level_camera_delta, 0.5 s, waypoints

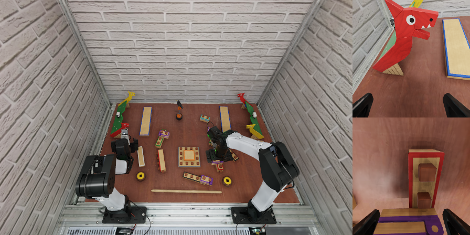R 237 861 384, 3 100 0, 100 -3 9, 88. L -301 827 495, -28 43 86, 96 20 21, 93. Camera 903, 0 78 63, 100 0 0

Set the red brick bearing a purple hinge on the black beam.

R500500500500500500434
